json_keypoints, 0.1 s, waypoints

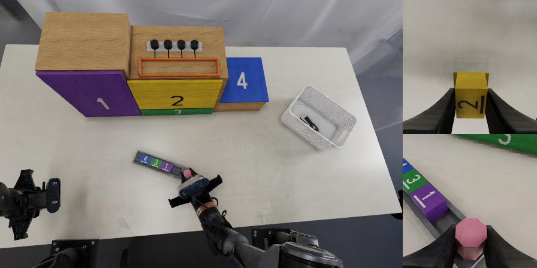R 222 -25 40, 76 32 -57, 40 -92 1, 24. L 159 397 57, -1 18 -98, -100 -9 0, 26. Camera 150 -6 707, 29 -10 -95, -5 -99 9
{"right": {"points": [130.7, -63.8, 107.9, 212.9, -5.2, 39.4, 230.2, -45.4, 39.7]}, "left": {"points": [160.5, 376.1, 175.1, 136.1, 395.1, 57.0, 181.4, 399.4, 57.1]}}

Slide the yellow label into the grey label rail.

{"right": {"points": [130.5, -64.4, 106.8, 216.3, -16.7, 37.0, 224.3, -35.0, 37.2]}, "left": {"points": [196.5, 326.0, 173.0, 185.9, 344.7, 54.5, 205.8, 344.1, 54.3]}}
